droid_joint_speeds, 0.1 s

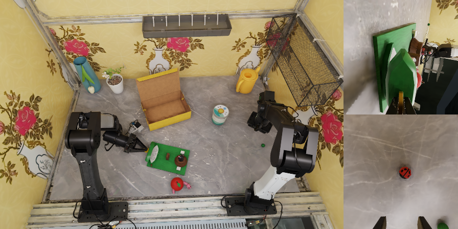R joints -14 100 65 -40 6 21, 347 -411 60, 22 -17 -96, -58 -81 1, 33. L joints -2 125 66 -66 65 38, 262 143 44, -27 -90 -34, -10 -33 94, 4. Camera -122 11 919, 55 0 -84, -3 -100 -2

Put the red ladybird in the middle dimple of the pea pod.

[-0.05, 0.06, 0.07, -0.02, 0.01, 0.07, 0.64, 0.00, 0.00, 0.00, 0.00, 0.00, 0.00, 1.00]
